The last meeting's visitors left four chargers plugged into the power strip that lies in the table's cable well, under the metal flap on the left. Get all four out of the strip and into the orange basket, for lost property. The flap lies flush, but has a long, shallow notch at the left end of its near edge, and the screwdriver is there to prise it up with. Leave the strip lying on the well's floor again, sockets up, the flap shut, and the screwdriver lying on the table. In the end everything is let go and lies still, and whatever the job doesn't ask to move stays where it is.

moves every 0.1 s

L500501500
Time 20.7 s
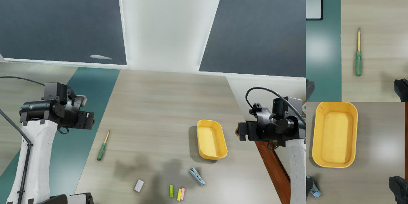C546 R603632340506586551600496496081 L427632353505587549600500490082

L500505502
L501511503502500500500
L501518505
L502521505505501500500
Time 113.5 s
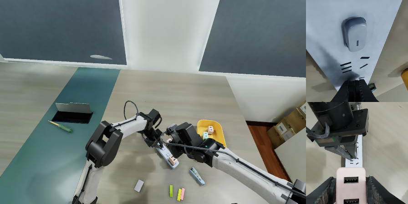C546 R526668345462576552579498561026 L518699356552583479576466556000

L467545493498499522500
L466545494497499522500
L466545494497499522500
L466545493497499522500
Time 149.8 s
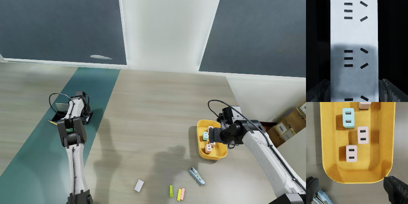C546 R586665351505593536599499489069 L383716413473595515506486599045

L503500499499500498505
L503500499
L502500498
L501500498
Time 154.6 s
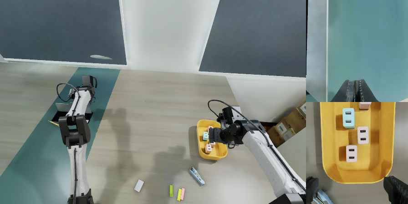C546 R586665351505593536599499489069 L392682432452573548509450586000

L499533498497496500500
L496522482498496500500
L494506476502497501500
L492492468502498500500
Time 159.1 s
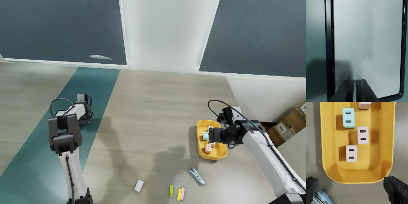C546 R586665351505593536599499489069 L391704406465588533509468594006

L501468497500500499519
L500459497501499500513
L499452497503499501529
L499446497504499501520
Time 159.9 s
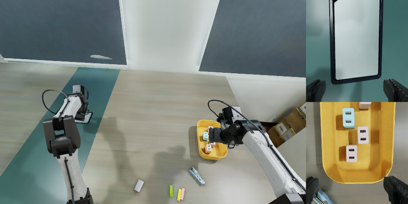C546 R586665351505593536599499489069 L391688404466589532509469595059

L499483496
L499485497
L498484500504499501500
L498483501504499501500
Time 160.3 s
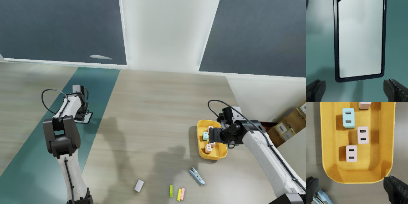C546 R586665351505593536599499489069 L391687403466589530508471595059

L498484501504499501500
L499489501503499501500
L499494501
hold
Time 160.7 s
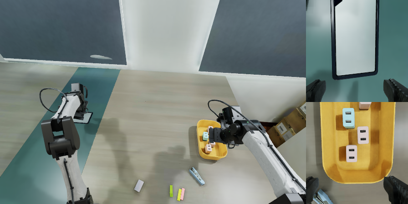C546 R586665351505593536599499489069 L391683403466588533509468594059

hold
hold
hold
hold
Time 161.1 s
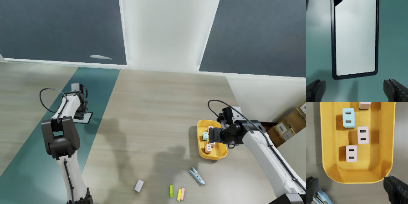C546 R586665351505593536599499489069 L391683403466588533508468594059

hold
hold
hold
hold
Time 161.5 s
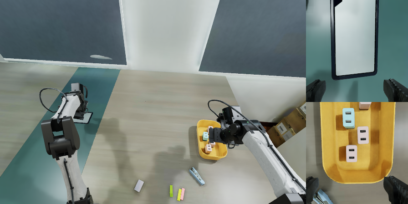C546 R586665351505593536599499489069 L391683403465588533508468594059

hold
hold
hold
hold
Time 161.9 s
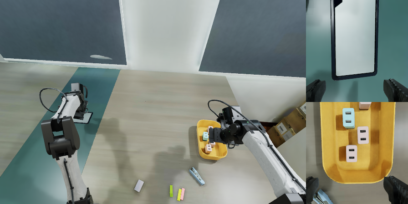C546 R586665351505593536599499489069 L391683403465588533508468594059

done
